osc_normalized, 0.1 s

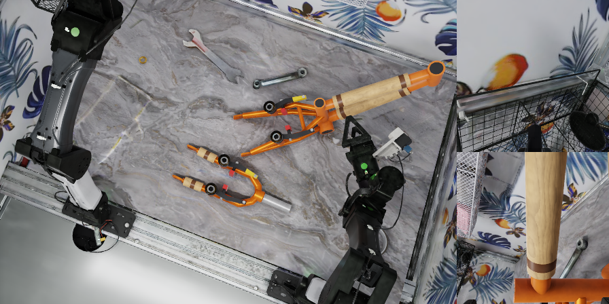R 425 -255 188, 85 51 -11, 13 -41 -90, 86. L 442 437 487, 53 84 -14, 84 -50 21, 11. Camera 15 -73 1181, 23 8 -97, 35 -94 0

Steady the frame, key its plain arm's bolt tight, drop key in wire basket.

[0.000, 0.000, 0.000, 0.000, 0.000, 0.000, -0.82, 0.031, 0.063, -0.022, 0.002, 0.003, -0.003, 1.00]
